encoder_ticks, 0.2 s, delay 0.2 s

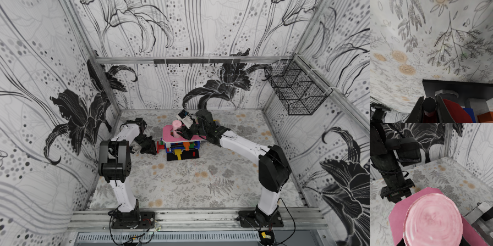R joints 39 107 85 -5 -23 -6, 382 91 238, 39 82 -42, 89 -46 -7, 40. L joints 0 110 80 -65 25 -93, 335 239 74, -6 -39 -92, 100 4 -9, 14. Camera -129 58 895, 64 0 -77, -1 -100 -1
2491,3264,3013,1988,1785,1974,40,2043,3298,2953,1311,2328,991,14

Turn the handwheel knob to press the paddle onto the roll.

2491,3264,3013,1988,1785,1974,0,2049,3339,3026,1312,2338,987,0
